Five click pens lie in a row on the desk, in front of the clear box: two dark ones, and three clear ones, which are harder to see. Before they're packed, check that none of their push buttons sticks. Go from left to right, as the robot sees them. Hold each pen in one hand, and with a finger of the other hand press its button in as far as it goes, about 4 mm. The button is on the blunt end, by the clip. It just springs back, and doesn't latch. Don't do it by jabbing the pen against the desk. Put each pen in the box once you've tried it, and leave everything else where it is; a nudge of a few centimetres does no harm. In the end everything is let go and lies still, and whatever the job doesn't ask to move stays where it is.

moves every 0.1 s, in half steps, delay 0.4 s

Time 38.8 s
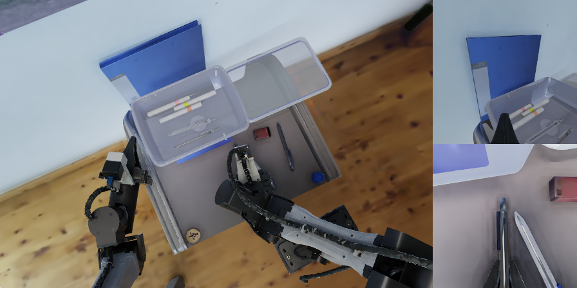C580 R520712266487581557597499525010 L456672280511502599599499489000

R497510495494496501491
R499510494494496501491
R499510494494498499491
R502510492495498497491
R504508493495498497491
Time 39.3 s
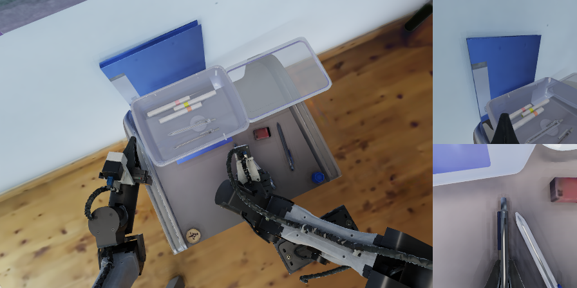C580 R520712267486581557597499525009 L456672280511502599599499489000

R504508493495498497491
R504508493495498497491
R504508493495498497491
R504508493495498497491
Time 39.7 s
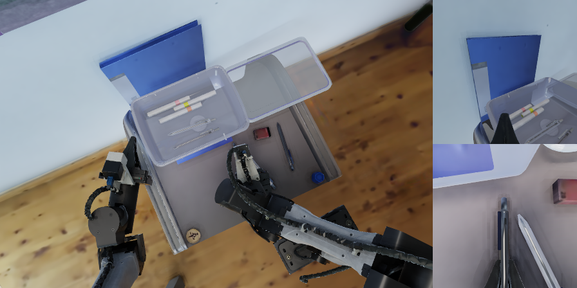C580 R519712267485581557597500526009 L456672280511502599599499489000

R504508493495498497491
R504508493495498497491
R504508493495498497491
R504508493495498497491
R505488489
R505470487
R515428464495488497491
R523390446498478500491
R510356457502454500491
R505348477501436496491
R491370502501422488491
R473388512501412486491
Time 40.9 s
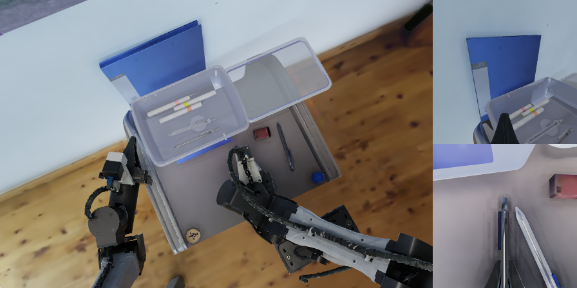C580 R520708264484583554596500529009 L456672280511502599599499489000

R439416525501402488491
R409428536502396492491
R382444556504394499491
R363452568505394505491
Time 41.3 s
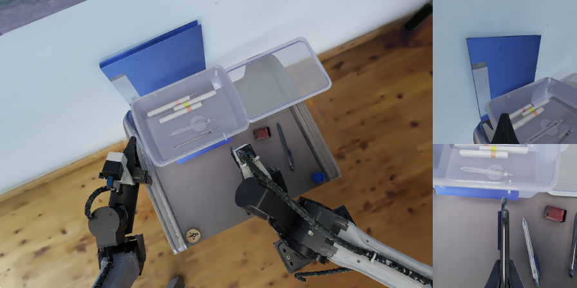C580 R519685263467581548585504553009 L456672280511502599599499489000

R357452575507398512491 L502502519
R356448579509400514491 L504502536500502500500
R386452557509416514491 L506502553
R417458538507432512491 L506498561
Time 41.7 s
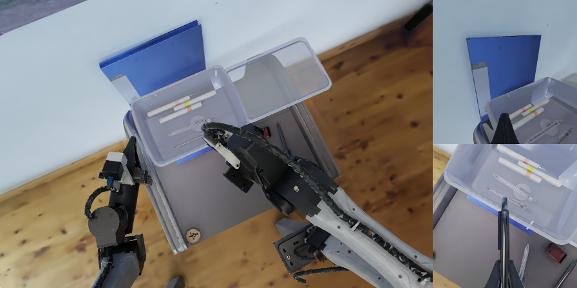C580 R506678273457586526554502584009 L456672280511502599599499489000

R460468505504456509491 L504498544
R483472492503474507491 L500504525
R497476485501486504491 L497508512
R498476489501492504491 L498508510
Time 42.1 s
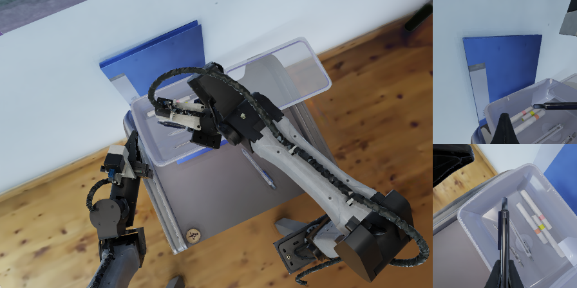C580 R484676288447584506514502599009 L456672284512502599599499488000

R495474495501496504491 L498508510
R495474497501496504491 L498508510
R494476499 L498506508
R496482499 L501504504
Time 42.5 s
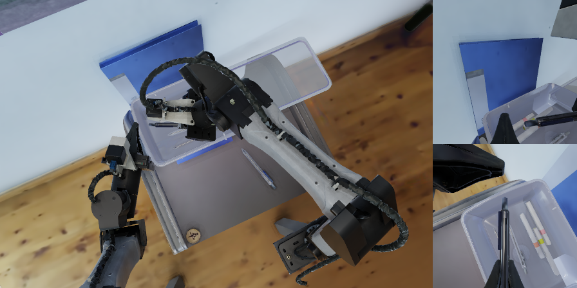C580 R481675288445584499501502600009 L457671287512500599599500488000

R499492498
R500494498
R500494500
R500494500
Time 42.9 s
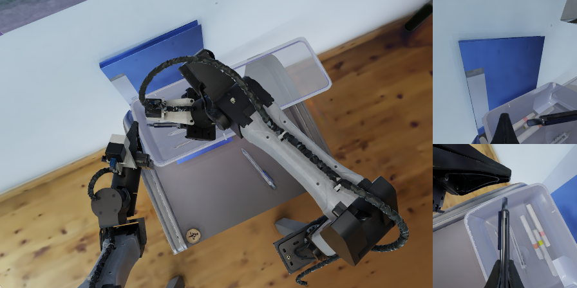C580 R481673288444583498499502600009 L457672288512502599599499488000

R500494502
R500494502
R500494500
R500496500
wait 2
R499498498 L506504499500504500500
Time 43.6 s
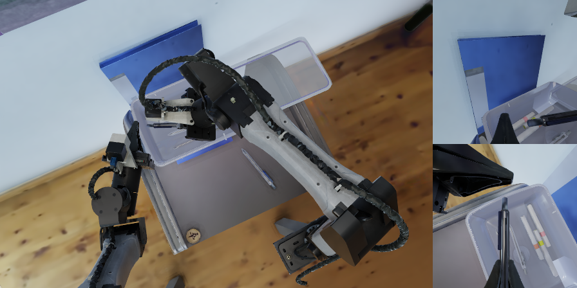C580 R481672288444583497498502600009 L457672288512502599599499489000

R497498495 L516508502498506500500
R497498495 L526508502498508500500
R499500498 L533502501498508500500
L535498500500508500500
L533498500500508500500
L529498499500508500500
R499502498 L535498498500510500500
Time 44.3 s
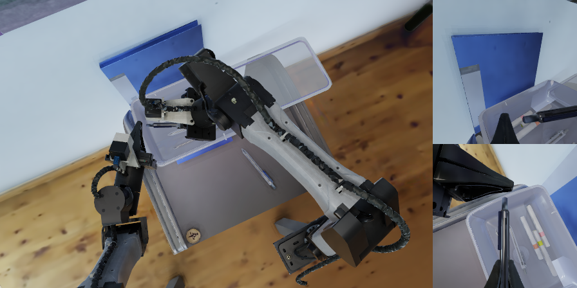C580 R481672288444583498498501600009 L459674289513503599599499487000

R497502497 L533498498500512500500
R497504497 L531498497500512500500
R494502499 L530496497500512500500
R494502499 L530496497500512500500
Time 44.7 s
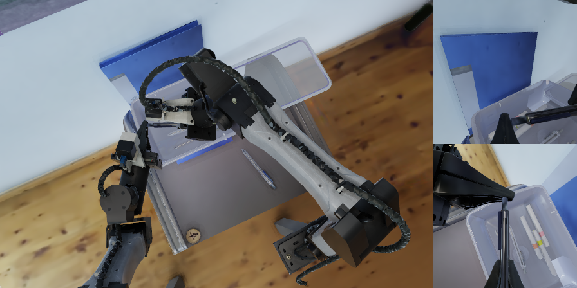C580 R481672288444583498499501600009 L462674289514504599599499486000

R494502499 L530496497500512500500
R494502499 L530496497500512500500
R494502499 L530496497500512500500
R494500499 L525496498502512500500
R494500499 L519494496502510500500
R494498501 L517492496502510500500
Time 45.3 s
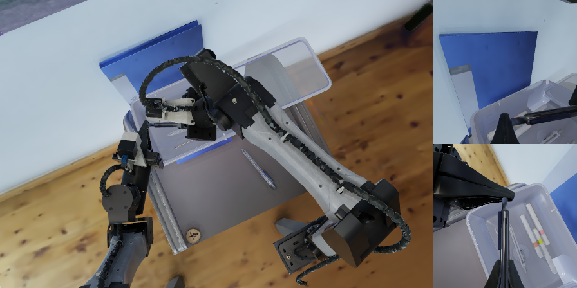C580 R481672288445583498500502600009 L462674289514504599599499486000

R494498501 L517492498502510499500
R492498500 L517492498502508499500
R492498500 L515490497504508501500
R492496500 L515490497504508501500
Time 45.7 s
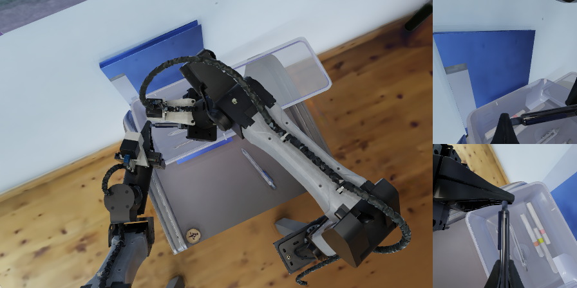C580 R482672288445584498500502600009 L464675289515505599599498485000

R492496500 L515490497504508501500
R492496500 L515492497504508499500
R494496501 L515490497504508499500
R494496501 L515490497504508499500
R492496500 L515490497504508501500
R492498500 L515492497504508501500
R492498500 L493490496504502501500
R492498500 L468490495504496501500
R493514504497488503491 L498484467504488501500
R493532511495480503491 L527478439504476501500
R495572523489468502491 L569474416506470501500
R492610543485458501491 L607468410508472500500
R486622544481444502491 L597464430512476501500
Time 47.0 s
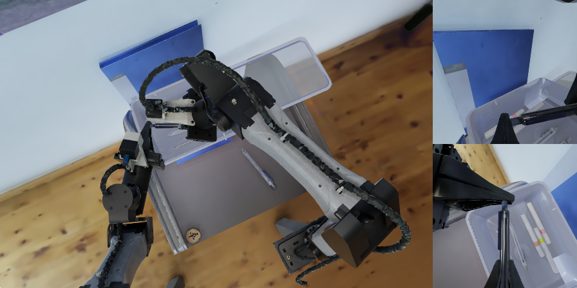C580 R482672287445584498499502600009 L463675289516505599599498484000

R511624525477436493491 L498482454506450499500
R533608510481454492491 L423500488500438500500
R542598489484470490491 L408510497498444500500
R546578478486484489491 L407510503498452500500
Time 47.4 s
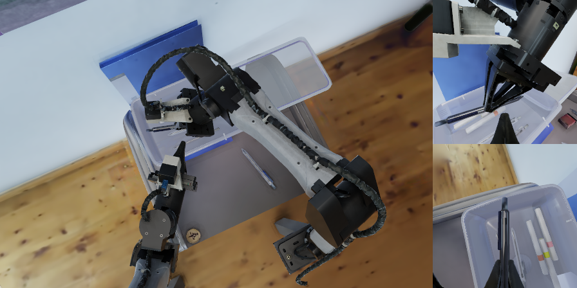C580 R477683290445582484482507598009 L488671275524504597597499476000

R543568483487494487491 L413512502498456501500
R540562489487498487491 L419510502498460500500
R539556491485502484491 L421510502498462500500
R539546491485502484514 L432508500498466500500
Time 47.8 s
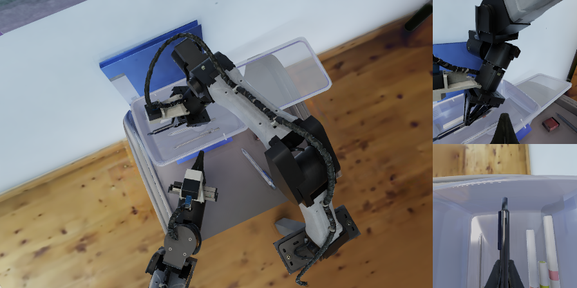C580 R475698293448580470460509591009 L493668271517501598598500483000

R542540489485504484513 L442502503500470500500
R544536488484504482511 L454498502500476500500
R544534486484504482500 L469498501502482500500
R544532488484504482500 L477500501500488500500
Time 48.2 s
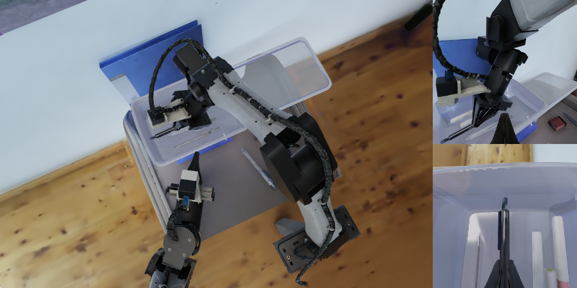C580 R475703293448580469457508590010 L490670271512502599599500488000

R544532488484504482500 L487502501500492500500
R542530489486502482500 L494504501
R534524487487502485500
R524512485491500488500 L504504501
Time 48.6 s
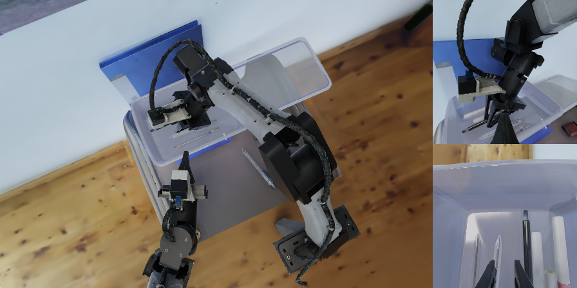C580 R475704293448579469457507590022 L485669271502501600600500498000

R515504489496500491500 L504504501
R510502494499500494500 L504504501
R504502499 L504504501
R502498500 L504504501
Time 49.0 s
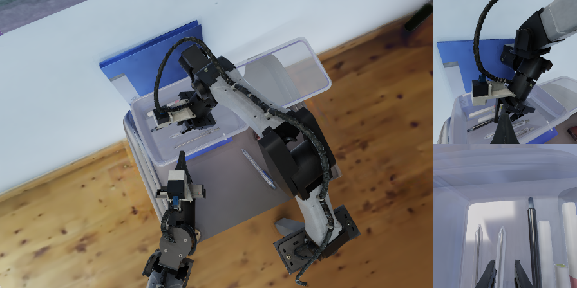C580 R478707293451580465459514590022 L483669271499501600600500501000

L504504501
R498496501 L504504501
R498496501 L502504500
R498496501 L502504500
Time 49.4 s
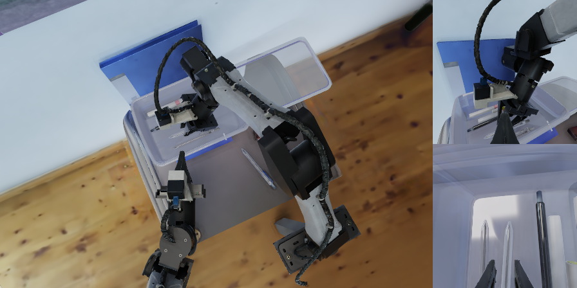C580 R480708292454581464459517590022 L483669271499501600600500501000

R498496501
R498496501
R498496501
R497494503
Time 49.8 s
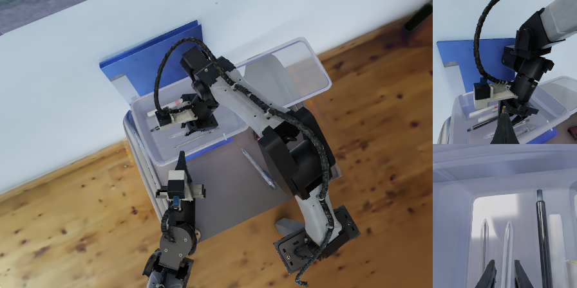C580 R480708292454581464459517590022 L483669271499501600600500501000

R497494503
R497494505
R497474503
R497454503
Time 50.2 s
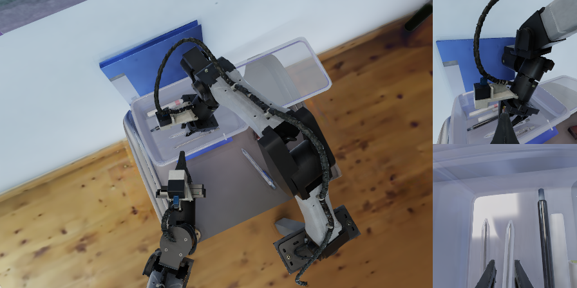C580 R481708291454581464459517590022 L483670271499502600600500501000

R498406501502512500500
R499362504504526501500
R521340490508548502500
R542342479508566500500
R581392453505576497500
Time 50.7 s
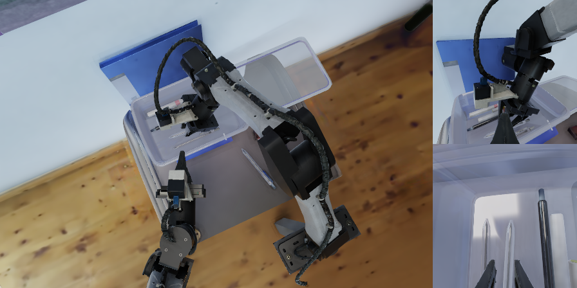C580 R481707291454581464460517590022 L483669271499501600600500501000

R603438448505580497500
R618480446505578497505
R620492454507576497505
R619492458511574498500
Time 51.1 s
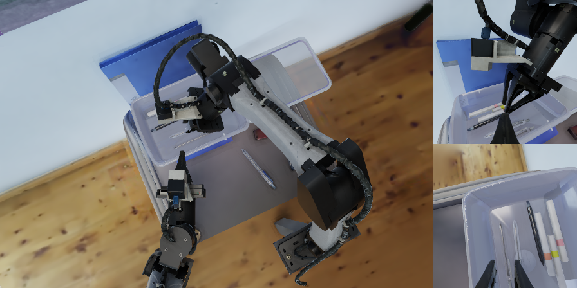C580 R485683288447582478479512597022 L483669271499501600600500501000

R619492456512574501500
R622506455513576499500
R622522455511578498500
R600560466507580497505
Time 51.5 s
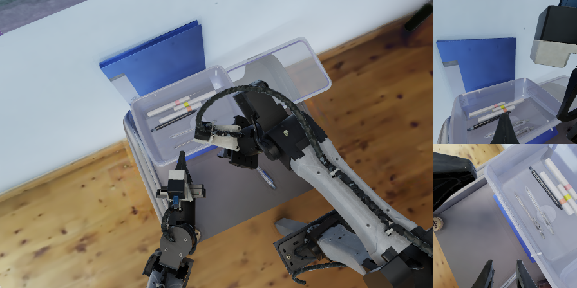C580 R506679273446584499516511598026 L483669271499501600600500501000

R582592474503582495505
R550592495501568496500
R525570516506556499500
R508524535512542503500
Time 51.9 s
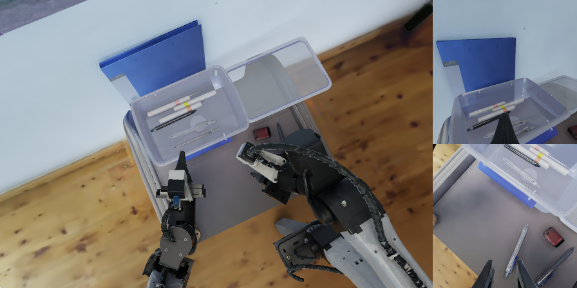C580 R526680263449582525549503587027 L483670271499501600600500501000

R500496537513530505500
R496482534513518507500
R496482528511512507500
R495484523511508505500
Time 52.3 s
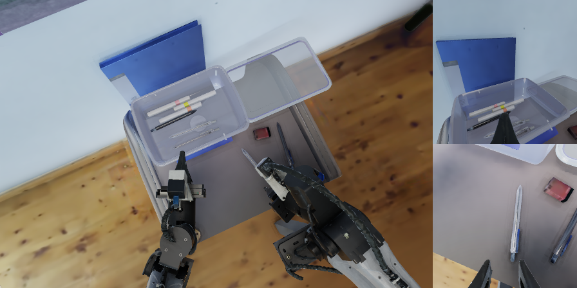C580 R535696256462586535571502570030 L483670271499501600600500501000

R493486521509506504500
R494488517507504504500
R495490511505502503500
R497494505
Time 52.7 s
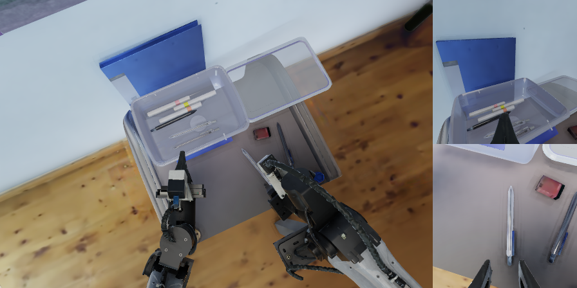C580 R535697258464584540576502565030 L483670271499501600600500501000

R498496501
R500498500
hold
hold
